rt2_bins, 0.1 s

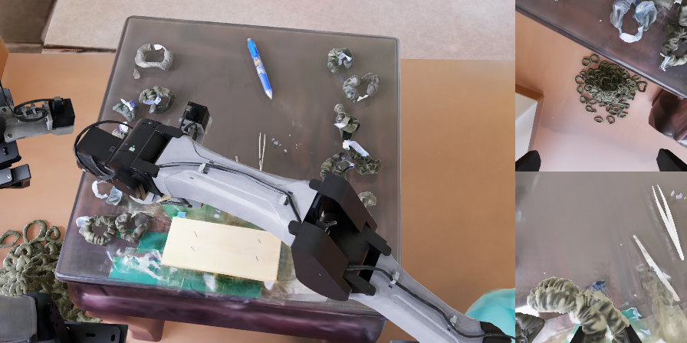R 272 120 73, 47 -16 -87, -29 -96 2, 26. L 253 372 158, 13 0 -99, -91 -39 -12, 92. Camera -88 -7 843, 44 3 -90, 5 -100 0

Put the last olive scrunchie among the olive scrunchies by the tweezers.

0 128 128 128 128 128 128 194 128 128 128 128 128 128 0
